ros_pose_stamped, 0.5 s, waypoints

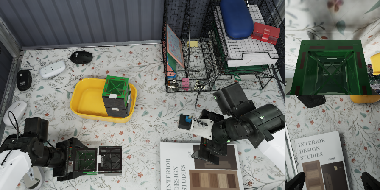R 215 -150 184, 11 45 -88, 97 -26 -1, 89. L 200 205 75, 7 -61 -79, 99 -1 10, 77. Camera -5 11 864, 49 -1 -87, -5 -100 -1
right_pose: {position: {x: 0.2147, y: -0.1502, z: 0.1844}, orientation: {x: -0.770, y: -0.591, z: -0.188, w: 0.149}}
right_gripper: {position: 0.0894}
left_pose: {position: {x: 0.1999, y: 0.2054, z: 0.0746}, orientation: {x: 0.685, y: 0.651, z: -0.197, w: 0.261}}
left_gripper: {position: 0.0771}

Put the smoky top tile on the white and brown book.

right_pose: {position: {x: 0.2067, y: -0.0701, z: 0.1786}, orientation: {x: -0.746, y: -0.618, z: -0.188, w: 0.159}}
left_pose: {position: {x: 0.1847, y: 0.1939, z: 0.0801}, orientation: {x: 0.657, y: 0.658, z: -0.257, w: 0.263}}
left_gripper: {position: 0.0358}
